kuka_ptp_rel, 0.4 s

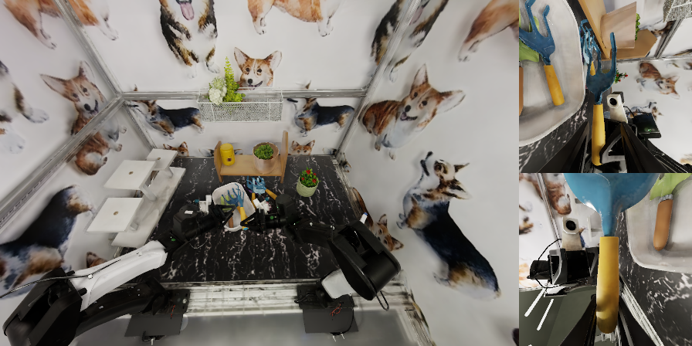R joints 28 88 32 33 -60 70, 228 -7 144, -2 97 -22, -2 -22 -97, 24. L joints -35 70 28 23 14 -78, 275 49 170, 60 -73 -33, 12 -32 94, 40. Camera -50 -55 790, 65 -2 -76, -3 -100 0

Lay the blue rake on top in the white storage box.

R: PTP_REL {A1 0.04, A2 -0.21, A3 0.11, A4 0.08, A5 0.39, A6 0.09}
R: GRIP(0.0)
L: PTP_REL {A1 -0.15, A2 0.12, A3 0.17, A4 -0.11, A5 -0.37, A6 0.16}
L: GRIP(41.1)
